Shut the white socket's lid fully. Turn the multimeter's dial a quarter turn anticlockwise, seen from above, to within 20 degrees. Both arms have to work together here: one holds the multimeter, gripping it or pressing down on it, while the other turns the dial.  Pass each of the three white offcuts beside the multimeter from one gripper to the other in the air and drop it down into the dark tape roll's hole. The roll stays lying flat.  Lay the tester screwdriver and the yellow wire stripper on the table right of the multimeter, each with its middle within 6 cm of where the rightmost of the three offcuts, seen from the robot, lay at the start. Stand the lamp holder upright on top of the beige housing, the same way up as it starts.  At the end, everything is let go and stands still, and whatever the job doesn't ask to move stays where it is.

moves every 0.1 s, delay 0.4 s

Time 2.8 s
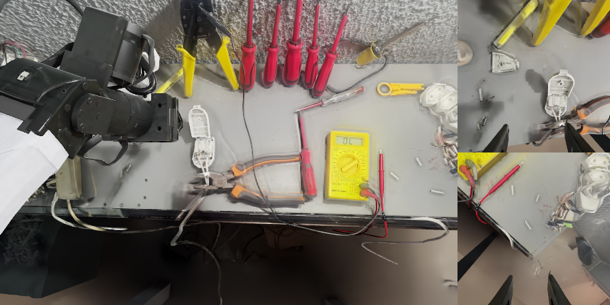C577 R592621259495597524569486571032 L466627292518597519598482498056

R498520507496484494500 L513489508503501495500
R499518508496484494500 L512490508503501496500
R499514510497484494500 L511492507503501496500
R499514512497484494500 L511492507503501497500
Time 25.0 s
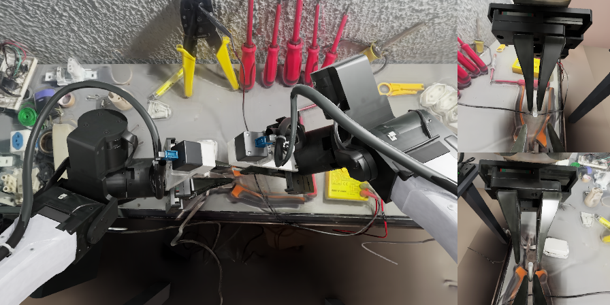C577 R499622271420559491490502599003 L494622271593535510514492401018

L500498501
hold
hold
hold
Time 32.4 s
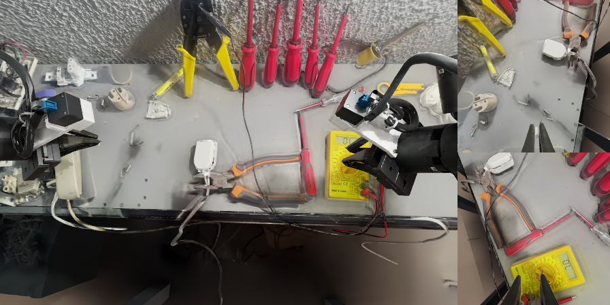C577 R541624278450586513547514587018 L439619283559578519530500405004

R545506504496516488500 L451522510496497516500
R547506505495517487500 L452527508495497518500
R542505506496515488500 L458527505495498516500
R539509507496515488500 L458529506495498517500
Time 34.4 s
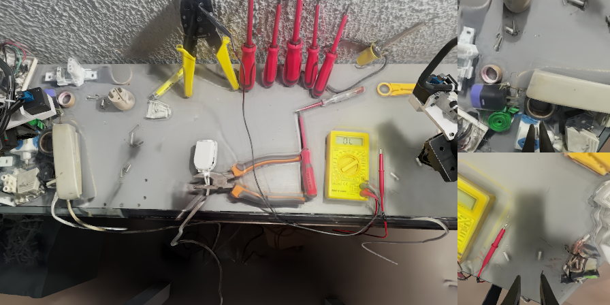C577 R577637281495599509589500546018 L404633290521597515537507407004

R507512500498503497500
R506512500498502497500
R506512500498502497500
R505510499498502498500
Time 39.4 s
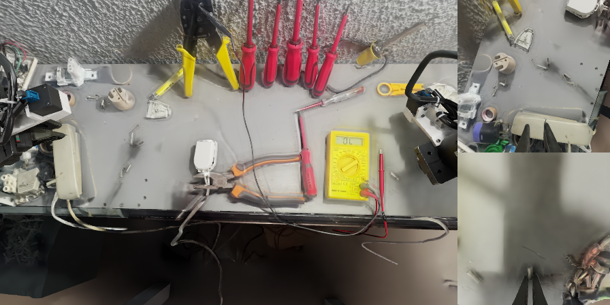C577 R582649279502600499592498540003 L426621287543588520532506405013

R473452506513486511500 L553489479500503482500
R469452507513485512500 L552489479500503482500
R466452506514485512500 L552489477499504483504
R461453506514484512500 L552488476499504483500
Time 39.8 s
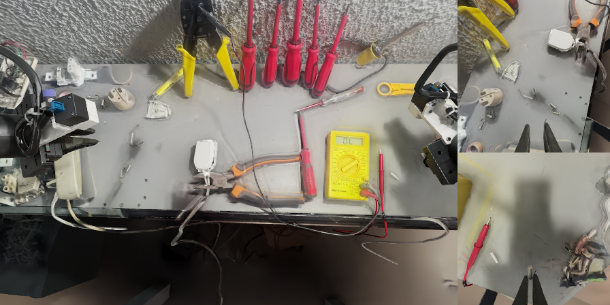C577 R579641279496600504589501546003 L441620284556580520528505404013

R459454506515484512500 L551489476498504483500
R458458505514485512500 L550490475497504482500
R458460503514485513500 L549491474496504482500
R458463502513485513500 L548491473495504483500
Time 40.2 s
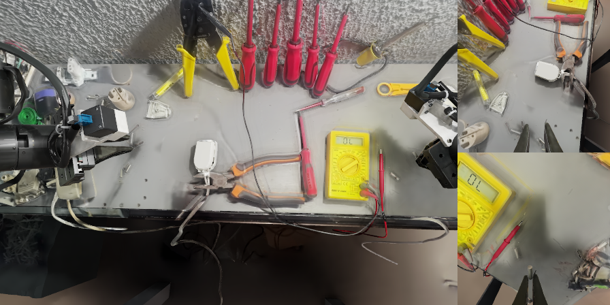C577 R572636278485599507582508557003 L456619281568571521525505403015

R456465500514484513500 L548492473495505483500
R453468497513483514500 L547494475495505482500
R458471494511485513500 L539496476493504485500
R456472492511484514500 L536502477491505484500
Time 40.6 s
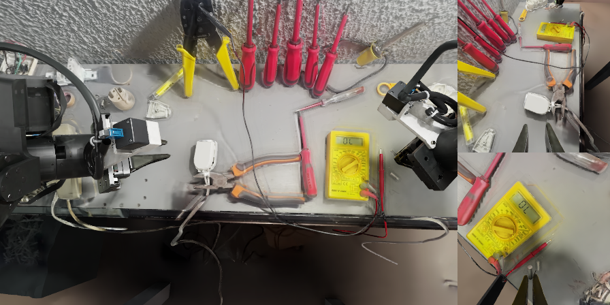C577 R561632278474596509572513568003 L471618278579558520521505402016

R453472492512483515500 L536506482492506483500
R460472493511486513500 L528513482489506487500
R458471491510485513500 L515518480485504494500
R456470492511484514500 L506512483488502498500
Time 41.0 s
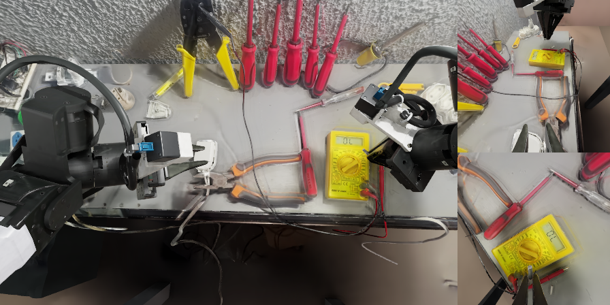C577 R549630278462592511559515579003 L486615276588543519517508402016

R461472492510486513500 L504506487493502499500
R458474490509485514500 L504506487495502499500
R456476490509483515500 L504506488496502500500
R462477491508485513500 L503507488496502500500
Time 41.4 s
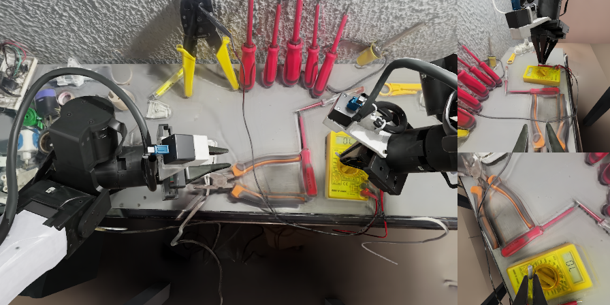C577 R540630277453587510548516586003 L493616275594532515514504401016

R459480490507484513500 L502505490497502500500
R455482492508484514500 L501503494
R461483494507486513500 L501500497
R462480493507486513500
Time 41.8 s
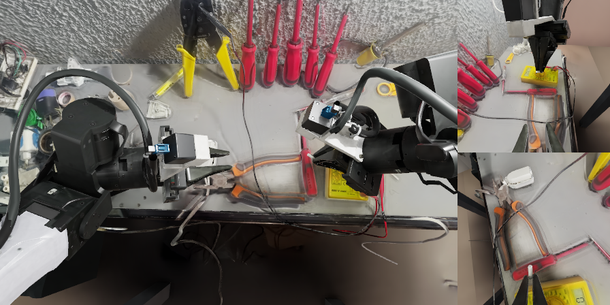C577 R526626276441580508531514594003 L494617274594531514514500401016

R465478496508486513500
R465477498509487513500
R470476498508489511500
R475476498507490510500
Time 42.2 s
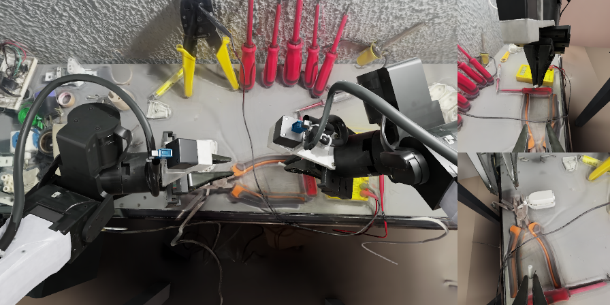C577 R516627273433574502516513598003 L494618272594532512513498401016

R477476500507490510500
R479477500507491510500
R480478499506492509500
R481477499506492509500
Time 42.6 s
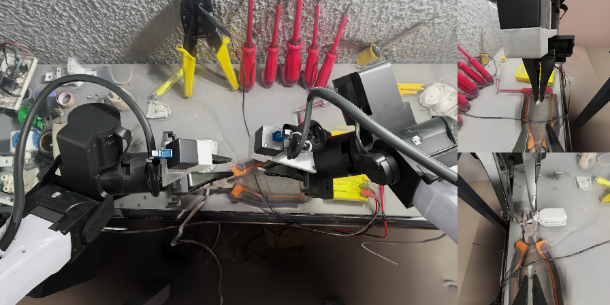C577 R508627272427569496505510599003 L494618272594532512513498401016

R481477500507493509500
R482477500507493509500
R484478499506494508500
R487478500505495507500
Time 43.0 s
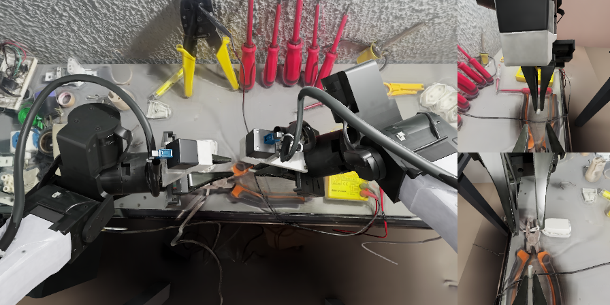C577 R504627271425565492497509600003 L494618272594532511513498401016

R489478501505496506500
R490477501505497506500
R491478500504497505500
R491478500504498505500
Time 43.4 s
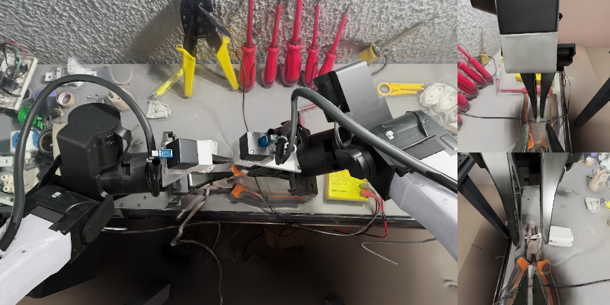C577 R501627271423563490493507600003 L494618272594532511513497401016

R493481500504498504500
R496486499503499503500
R498487501503500502500
R499489501
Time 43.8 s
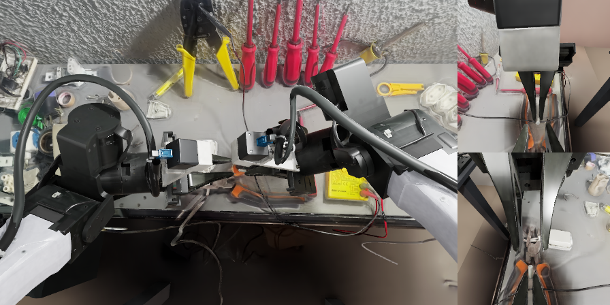C577 R500626272421561490491505599003 L494618272594532511513497401016

R500489501
R500490501
R500493500
R500497500
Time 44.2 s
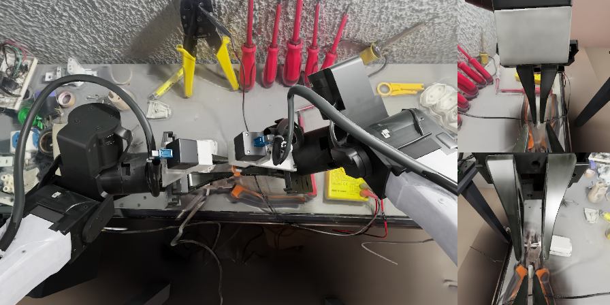C577 R499624271420559489490504599003 L494618272594532511513497401016

hold
R500502500
R500502500
R500502500
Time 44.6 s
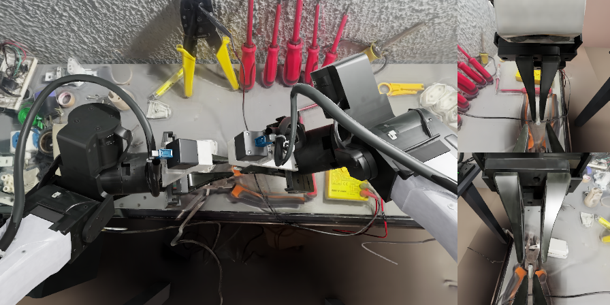C577 R498621271420559491490501599003 L494618272594532511513497401016

R501502500
R501502500
R501502500
R501502500
hold
R501502500 L502501500
R501502500 L505501500
R501502500 L508502500
L506502502
L502504503
L500504505
L500504505
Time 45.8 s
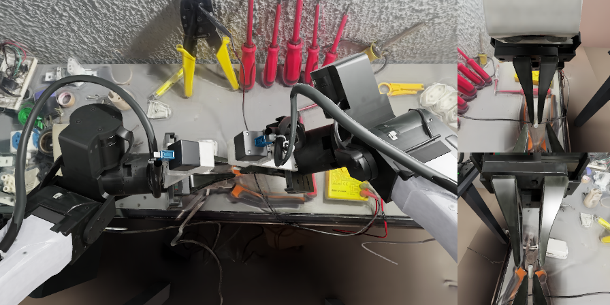C577 R498621271420559491490501599003 L495617271594531510512498401016

L500504505500498501495
L500504505500498501495
L500504504500499501494
L500504503500499500495
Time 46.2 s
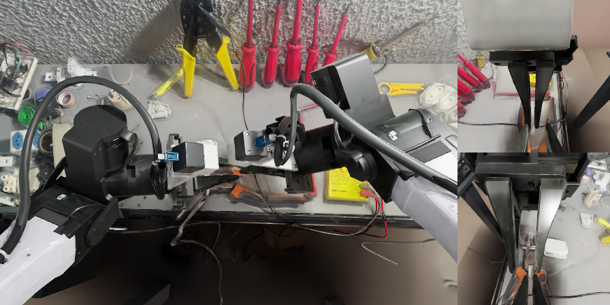C577 R498621271420559491490501599003 L496617271595531510511498401016

L500504502500500500495
L500505500499500500495
L500505500
L500504500
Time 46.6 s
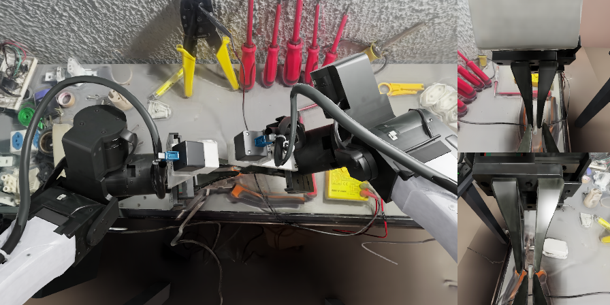C577 R498621271420559491490501599003 L496617272594531512513499401007

L499504499
L499503499499500501506
L499503499
L499503499
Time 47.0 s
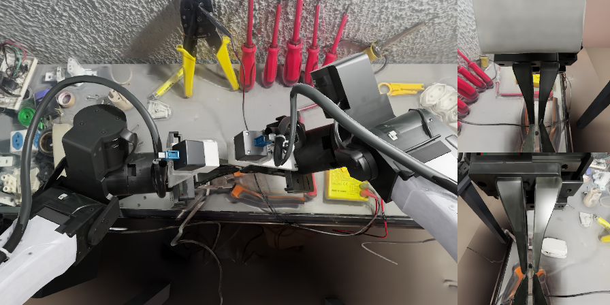C577 R498621272420559491490501599003 L497617272594531512513499401003

L499503499
L499503499
L499503500
L499502500
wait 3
R499499500500499501514
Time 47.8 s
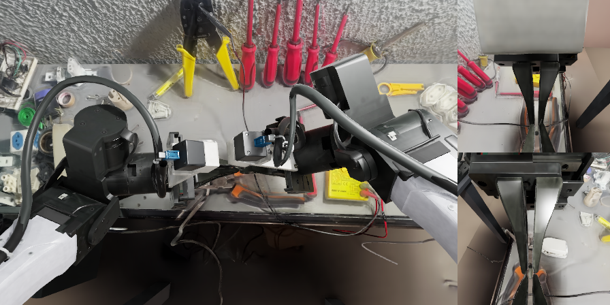C577 R498622271420559491490501599003 L496617272594531512513498401004

R499499500500499501512
R499499500500499500506
L501494501
R500500502 L501493501
R499500503 L501493501
R499500504 L501493500
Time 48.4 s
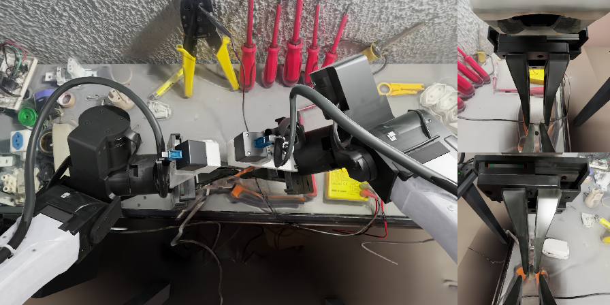C577 R498621271420559490489502599015 L496620272594533511513496401004

R500500503 L501493500
R512499504499505495500 L485492500500499504500
R524497504498510490500 L471490500499497510500
R525496505498510489500 L471483504504498509500
